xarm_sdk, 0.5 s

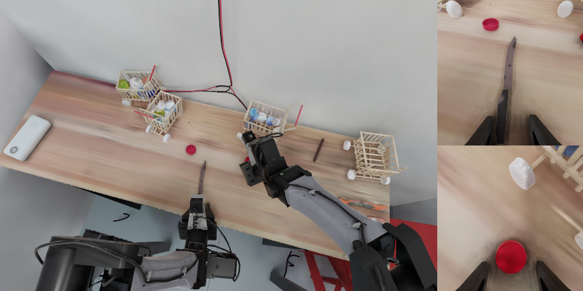R 353 -16 18, 40 27 -88, 63 -78 5, 56. L 182 108 14, 81 19 -55, 23 -97 2, 41. Camera 109 33 751, 35 9 -93, 25 -97 0
right.set_servo_cartesian([352.6, -16.1, 18.3, 177.0, -28.4, 40.2])
right.set_gripper_position(513)
left.set_servo_cartesian([181.9, 107.8, 14.5, 178.2, -56.4, 15.0])
left.set_gripper_position(375)

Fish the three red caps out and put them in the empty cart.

right.set_servo_cartesian([352.9, -9.7, 18.5, 180.3, -29.0, 39.4])
right.set_gripper_position(515)
left.set_servo_cartesian([183.4, 115.9, 18.0, 182.1, -59.7, 11.2])
left.set_gripper_position(374)
